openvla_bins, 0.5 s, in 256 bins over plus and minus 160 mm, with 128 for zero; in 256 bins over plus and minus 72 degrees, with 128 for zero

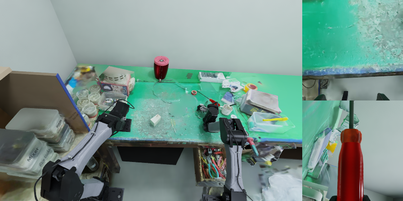R 493 30 1051, 60 -57 55, -29 -80 -52, 25. L -156 142 793, 1 22 98, 100 7 -3, 54. Camera 868, 3 -67 -74

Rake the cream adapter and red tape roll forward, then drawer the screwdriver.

117 115 135 131 107 106 0 128 128 128 128 128 128 152
